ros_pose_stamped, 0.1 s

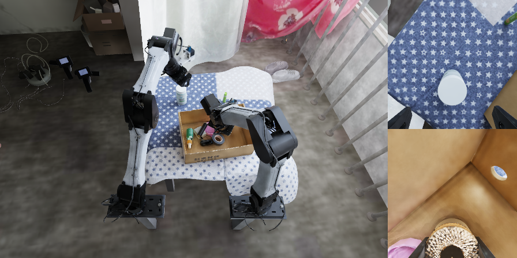R 348 -122 35, 40 -27 -87, -52 -85 2, 49. L 508 82 165, 27 -26 -93, -70 -71 0, 89. Camera -198 34 901, 52 -2 -85, 1 -100 2
right_pose: {position: {x: 0.3479, y: -0.1221, z: 0.0353}, orientation: {x: 0.932, y: -0.261, z: 0.237, w: 0.079}}
right_gripper: {position: 0.0493}
left_pose: {position: {x: 0.5079, y: 0.0818, z: 0.1654}, orientation: {x: 0.907, y: -0.374, z: 0.177, w: 0.072}}
left_gripper: {position: 0.0892}

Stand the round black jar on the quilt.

right_pose: {position: {x: 0.3317, y: -0.1308, z: 0.0824}, orientation: {x: 0.945, y: -0.237, z: 0.206, w: 0.091}}
right_gripper: {position: 0.0063}
left_pose: {position: {x: 0.5090, y: 0.0809, z: 0.1554}, orientation: {x: 0.909, y: -0.375, z: 0.167, w: 0.074}}
left_gripper: {position: 0.0893}
